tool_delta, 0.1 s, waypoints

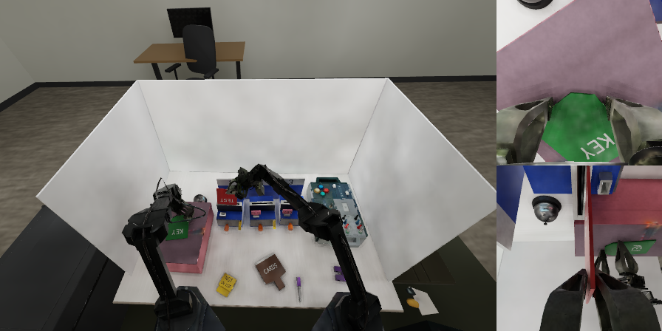R -116 773 582, -69 72 3, -4 -1 -100, 3. L -331 881 519, 0 100 1, 83 0 -55, 61. Camera 1010, -2 72 69, 100 3 0

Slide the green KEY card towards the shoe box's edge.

R500500500501500501497 L466503500500500485501
